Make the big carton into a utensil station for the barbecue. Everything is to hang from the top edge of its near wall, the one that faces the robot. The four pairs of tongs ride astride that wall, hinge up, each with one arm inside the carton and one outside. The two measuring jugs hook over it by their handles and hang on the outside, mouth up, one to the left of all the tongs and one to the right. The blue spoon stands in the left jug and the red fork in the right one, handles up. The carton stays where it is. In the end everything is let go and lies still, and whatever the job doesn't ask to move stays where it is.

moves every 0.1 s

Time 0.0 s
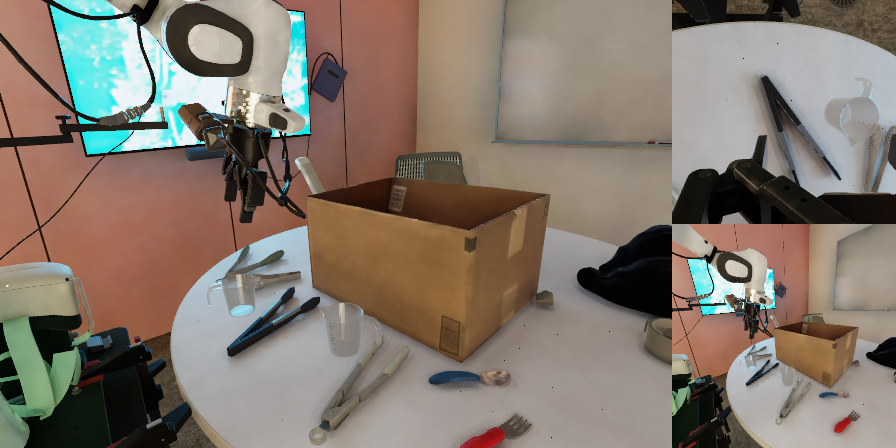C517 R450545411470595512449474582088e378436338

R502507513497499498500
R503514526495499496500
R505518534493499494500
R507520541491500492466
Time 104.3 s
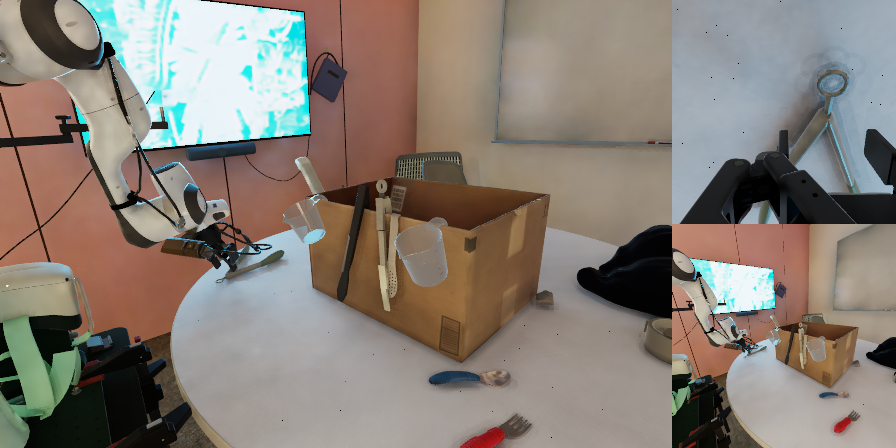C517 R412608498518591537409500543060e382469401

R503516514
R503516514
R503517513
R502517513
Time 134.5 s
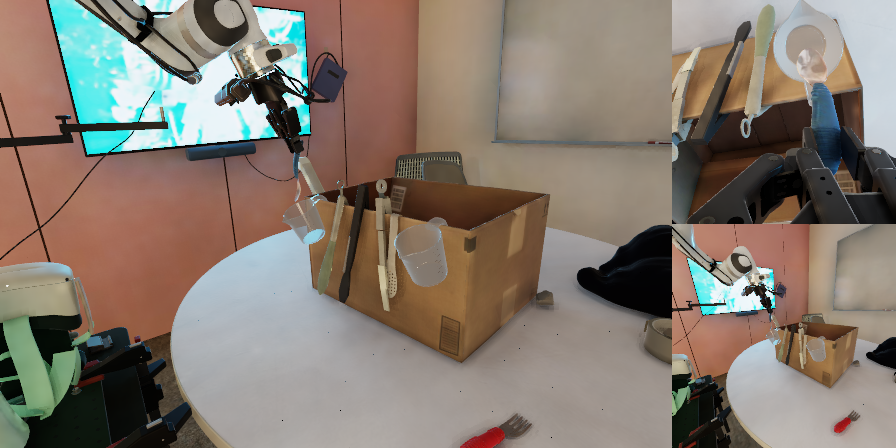C517 R476520458534593515452503588025e386438352

R508547503
R508543505
R507537506
R506530505
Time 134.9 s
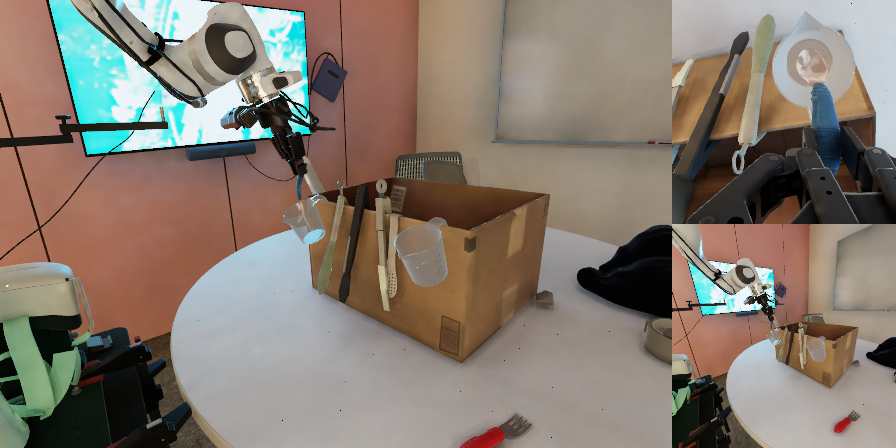C517 R477534459533594514452504587025e390440356

R506525504
R506521504
R505515503
R505513503
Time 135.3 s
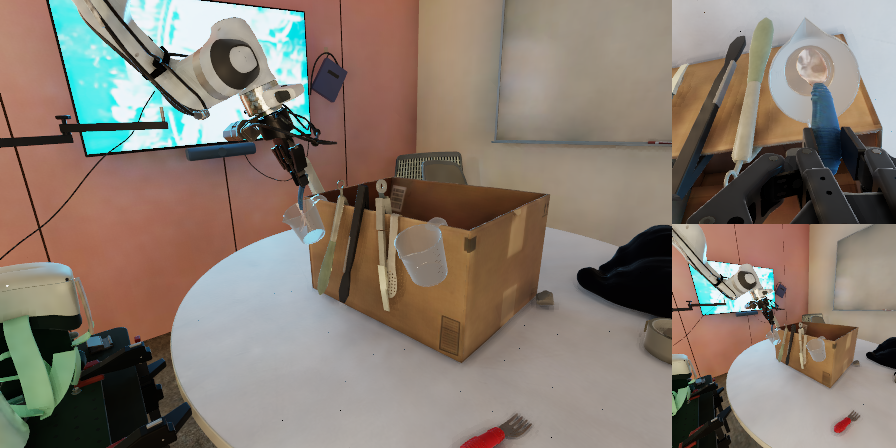C517 R478540459533594514452504587025e392441358

R505511503
R505511503
R505512503
R505513503
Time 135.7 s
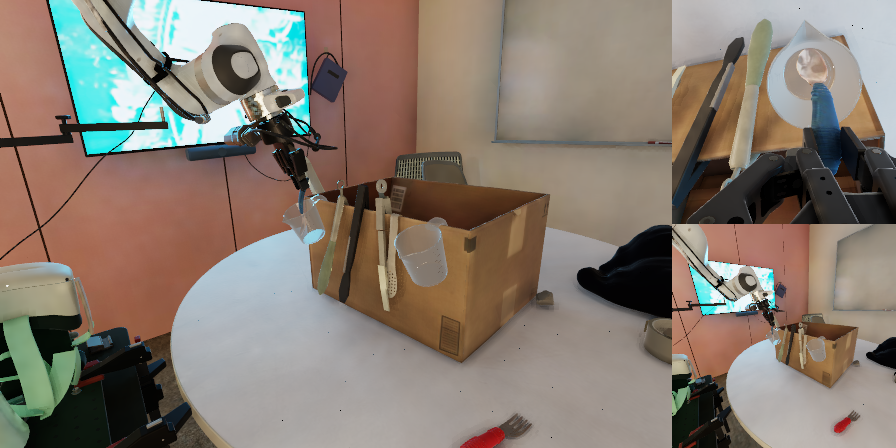C517 R478542459533593514451504587025e392441358

R505511502
R505510502
R505507502500501500514
R504506501
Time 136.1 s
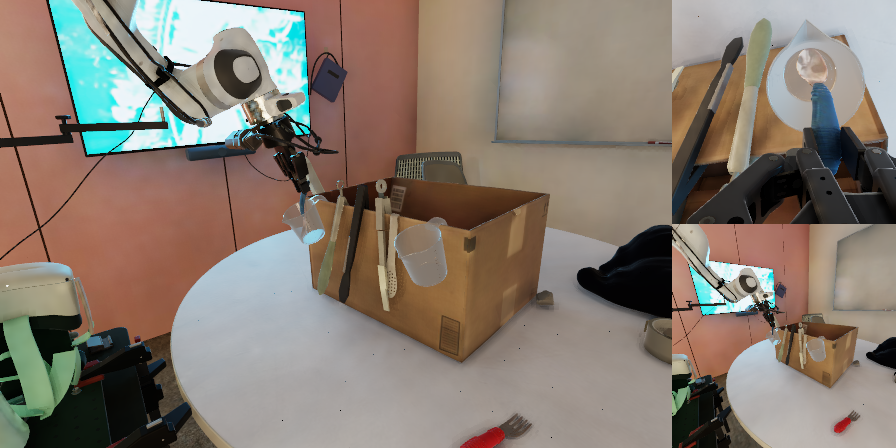C517 R478544460533593514452504587025e393441359

R504505501
R504505502500500500496
R504504502500500500489
R504504502500500500493
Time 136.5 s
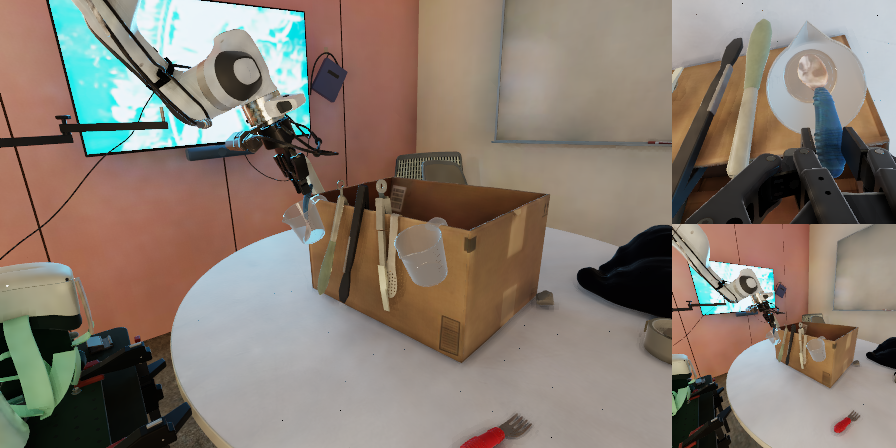C517 R478545460533593514452504588028e393442359

R503502501
R503501501
R502499501
R502498501
R502498501
R502498501
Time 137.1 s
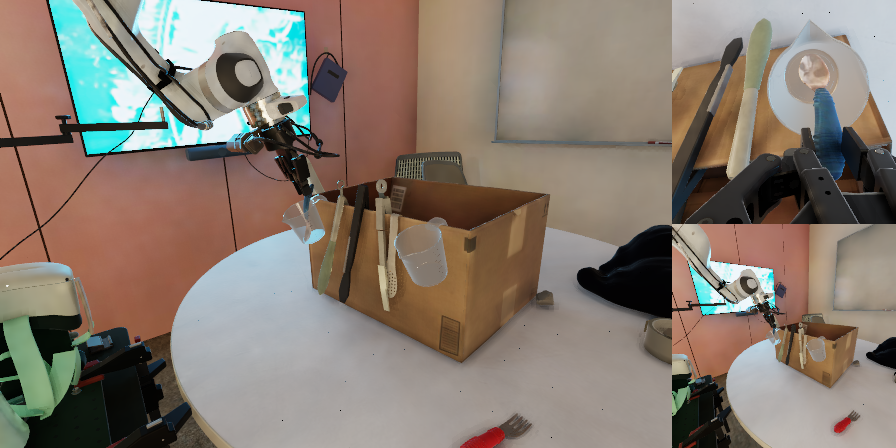C517 R479545460533593514452504588028e394442360

hold
hold
hold
R499501501499500500512
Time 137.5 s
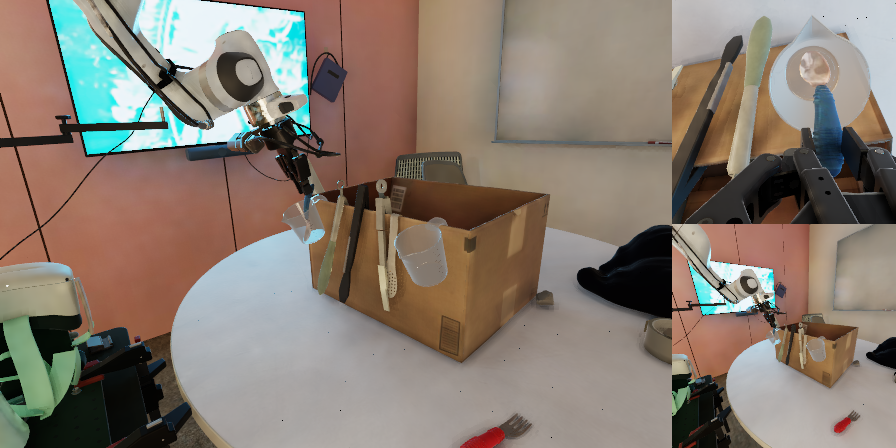C517 R479545460533593514452504588028e394442360

R499501500499500500512
R499501500499500501509
hold
hold
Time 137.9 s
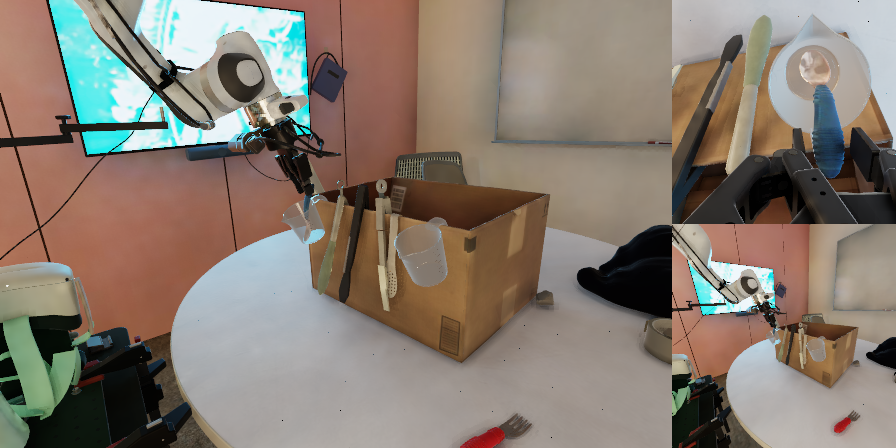C517 R480545460533593514452504588040e394442360

R498500499
R498500499
hold
hold
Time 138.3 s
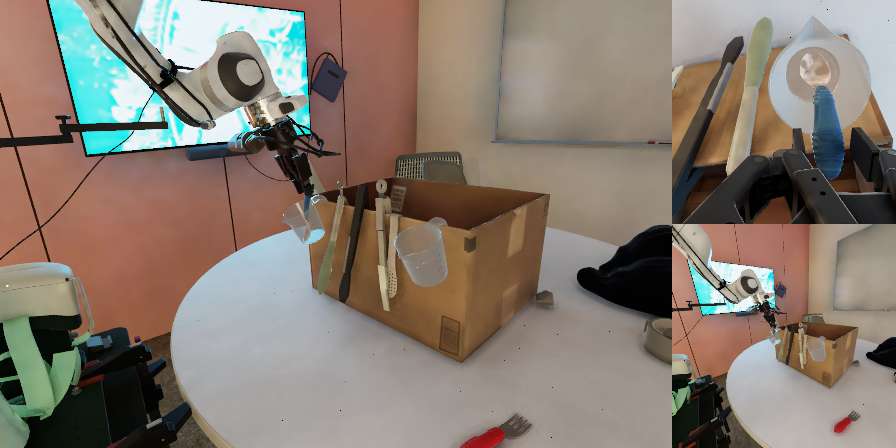C517 R479545460533593513452505588040e394442360

hold
hold
hold
hold
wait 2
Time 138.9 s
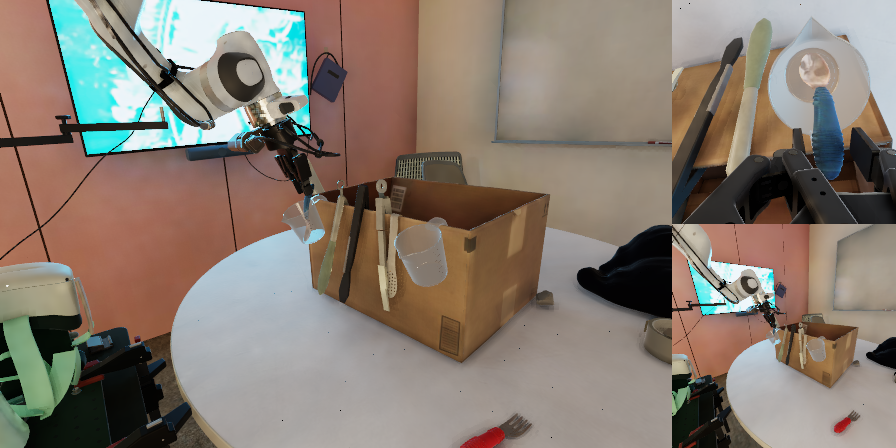C517 R479545460533594513452504588040e394442360

hold
R498487499
R496474498
R500463486500500501520
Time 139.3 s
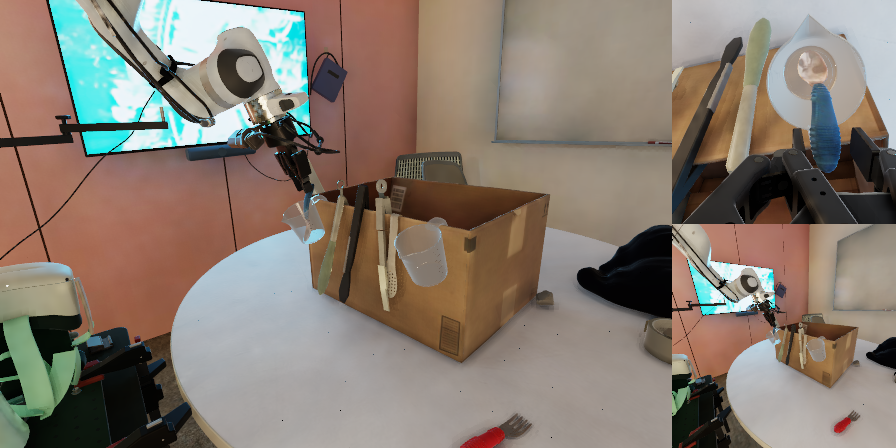C517 R479544460532594513452504588040e394442360

R503457474499500502520
R510469461499499503516
R514484454499499503507
R517499451
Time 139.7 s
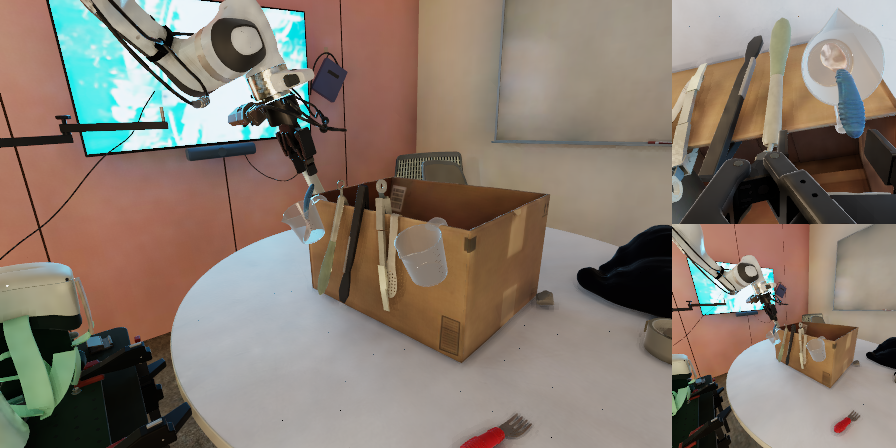C517 R482533453529595513453503588060e390440354

R512507459499499502500
R510510460
R510510460499499501500
R512510456
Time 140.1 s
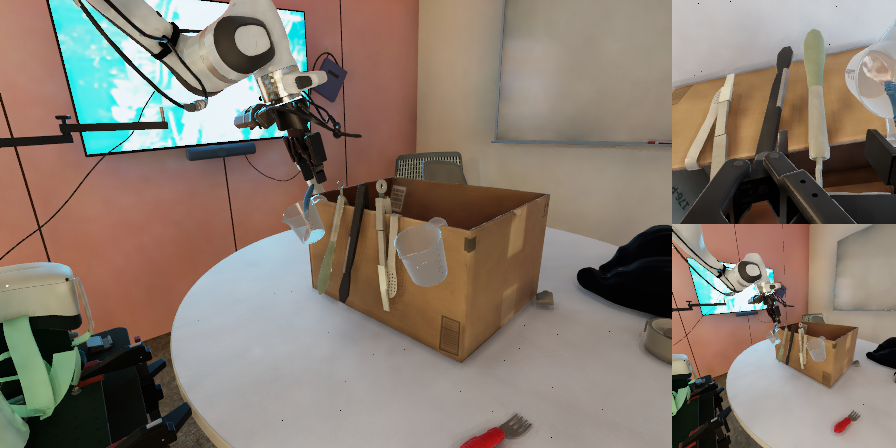C517 R488536440526596510453504588060e390439351

R510507463
R511508462501500500500
R512509461
R514510457
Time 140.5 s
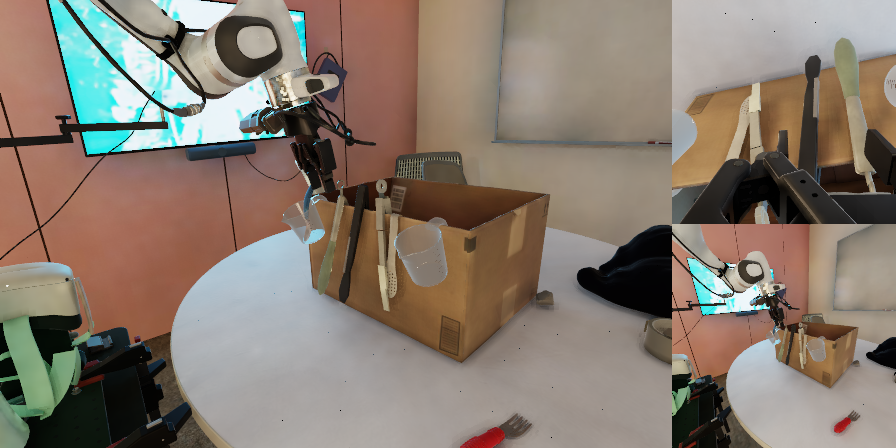C517 R492539429524597509453504588060e390438349

R511509464
R511509464502499499500
R511510463
R513512459501499499500
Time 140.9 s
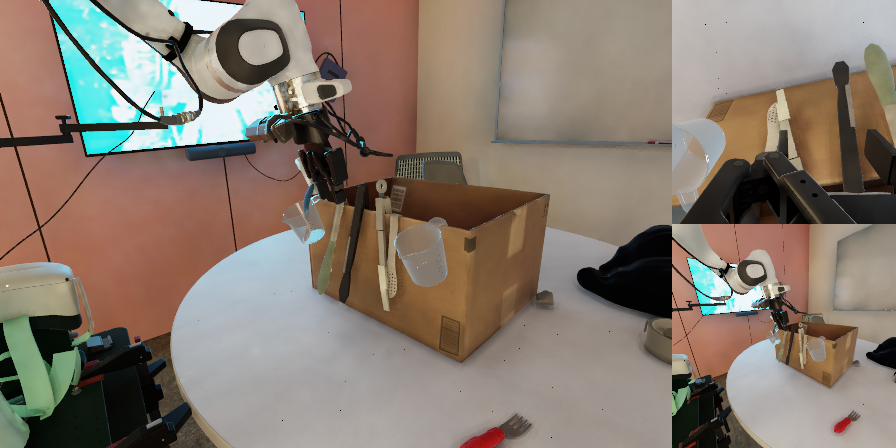C517 R497542418523597509453503588060e390438347

R511509465
R511510465
R512511464502499499500
R514514460
